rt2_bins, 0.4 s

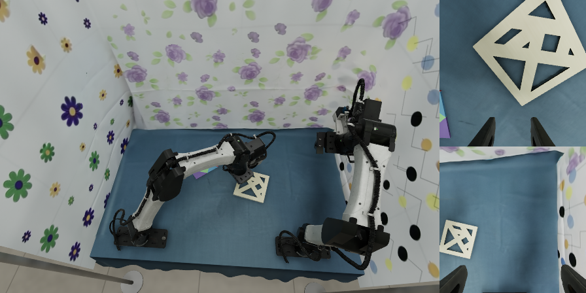R 269 -357 314, 45 0 -89, -2 -100 -1, 94. L 242 -64 97, 7 -9 -99, -78 -62 0, 35. Camera -185 -10 967, 55 4 -83, 6 -100 0

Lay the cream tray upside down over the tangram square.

0 128 128 128 128 128 128 0 128 112 106 131 132 113 160
